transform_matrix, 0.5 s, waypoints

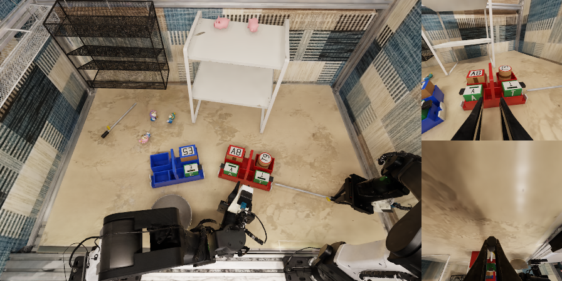R 196 -405 49, 7 28 -96, -96 28 1, 13. L 216 -92 102, 93 -35 -10, -36 -93 -10, 24. Camera -2 0 744, 52 1 -86, 0 -100 -1
right matrix: -0.273 -0.960 0.069 0.196 -0.916 0.281 0.285 -0.405 -0.293 0.015 -0.956 0.049; gripper: 0.013
left matrix: 0.055 -0.359 0.932 0.216 -0.123 -0.928 -0.351 -0.092 0.991 -0.095 -0.095 0.102; gripper: 0.024

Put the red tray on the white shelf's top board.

right matrix: -0.276 -0.956 0.100 0.198 -0.912 0.293 0.288 -0.400 -0.304 -0.012 -0.952 0.054; gripper: 0.001
left matrix: 0.009 -0.292 0.956 0.217 0.010 -0.956 -0.292 -0.093 1.000 0.012 -0.006 0.123; gripper: 0.023
